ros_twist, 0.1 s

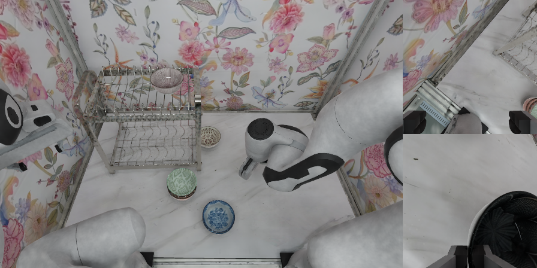R 355 -162 143, 26 -19 -94, 72 -61 33, 5. L 201 470 387, 0 0 -100, 64 -77 0, 78. Camera -129 54 880, 64 0 -77, 0 -100 0

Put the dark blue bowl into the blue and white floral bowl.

right_twist: {linear: {x: -0.042, y: 0.066, z: 0.013}, angular: {x: -0.04, y: 0.01, z: 0.06}}
right_gripper: {position: 0.000}
left_twist: {linear: {x: 0.000, y: 0.000, z: 0.000}, angular: {x: 0.00, y: 0.00, z: 0.00}}
left_gripper: {position: 0.078}
